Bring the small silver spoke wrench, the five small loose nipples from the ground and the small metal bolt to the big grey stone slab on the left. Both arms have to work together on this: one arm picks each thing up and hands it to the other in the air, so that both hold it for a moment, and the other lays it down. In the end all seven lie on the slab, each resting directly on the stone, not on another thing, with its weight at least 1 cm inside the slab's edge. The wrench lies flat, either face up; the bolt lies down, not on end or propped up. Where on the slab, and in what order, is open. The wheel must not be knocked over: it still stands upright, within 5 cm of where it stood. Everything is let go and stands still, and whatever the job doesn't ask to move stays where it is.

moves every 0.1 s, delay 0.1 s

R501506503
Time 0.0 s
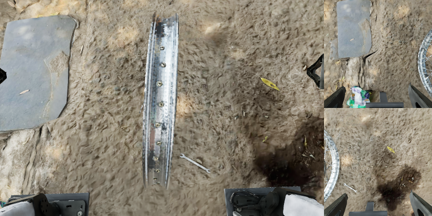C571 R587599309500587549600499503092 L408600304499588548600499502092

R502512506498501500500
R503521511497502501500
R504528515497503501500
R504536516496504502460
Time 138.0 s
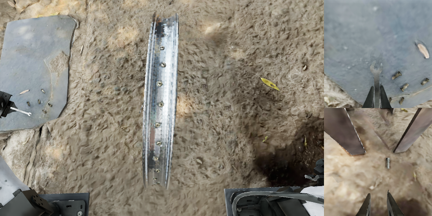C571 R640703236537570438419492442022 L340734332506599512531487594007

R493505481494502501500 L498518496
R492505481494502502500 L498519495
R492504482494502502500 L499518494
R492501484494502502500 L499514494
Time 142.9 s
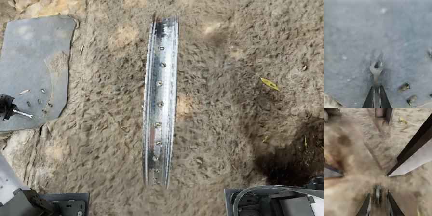C571 R643711219541561432421486440022 L339740331506599511530488595007

R499507501 L501507499
R498509502 L501506500
R498509503 L499502501501499501520
R497509503502499503500 L498499502501499501520
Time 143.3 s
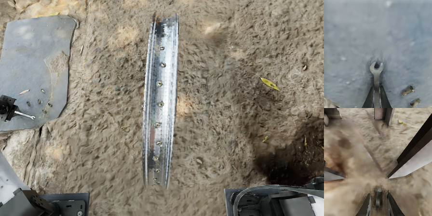C571 R644711218542558430420486441022 L340742330506599511530488595018

R497508504502498503500 L499499501501499501514
R496508504503498503500
R496508504503498503500
R496508504503498503500 L501499498
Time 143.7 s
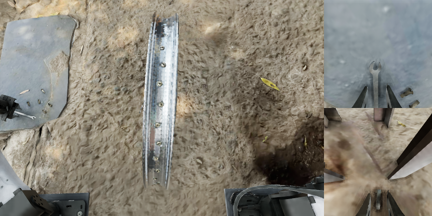C571 R644711218542558430420487441022 L339742331505599512530487595025

R496509504503498503477 L501499499
R496509504503498503477
R494508504503498504494 L500494500
R494506506504498504495 L499490500
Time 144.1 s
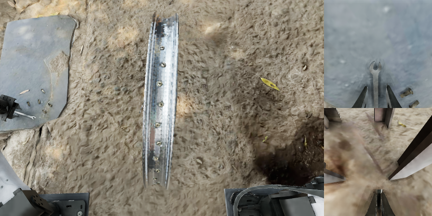C571 R644711218542558430420487441005 L340742331505599512529487595025

R492501508504498504495 L497482502
R491495510503498503495 L495474505
R490486514504499502495 L494467507
R489476519503499500495 L490460511502501503500
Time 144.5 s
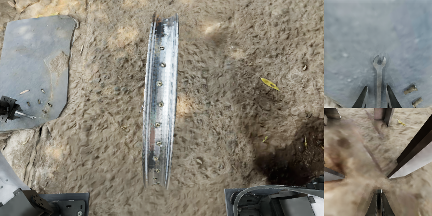C571 R642711219539561431422482440005 L341741329508599509529489595025

R497477515503500496495 L488463513503501503500
R505482509503502491495 L488471512503500503500
R503489503501502493495 L491480510503500503500
R501491502500501495495 L492483509503501503500
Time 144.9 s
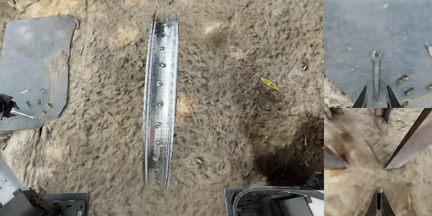C571 R640708222539563433422483439005 L340736330507599509529489595025

R501491502500501496495 L492483508502501502500
R502491502499501496495 L491482510503501503500
R502491501499501497495 L489482512504501504500
R502493500 L490484511503500503500
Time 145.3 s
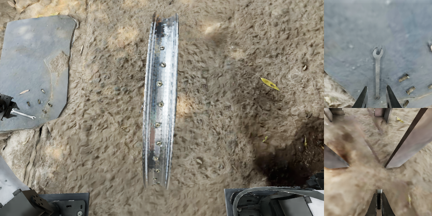C571 R640707223540563433422486439005 L340735330507599510529489595025

R500495498 L494490506
R499497498 L497498503
R499499498 L500502499
L501502499
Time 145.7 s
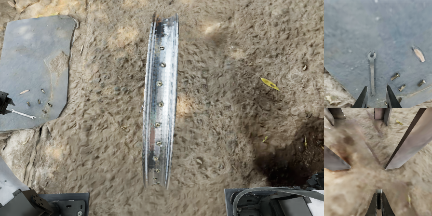C571 R640706223540562432421486440005 L338731332505599512529487595025

L501504498
L501503498
L501503499
L502504499
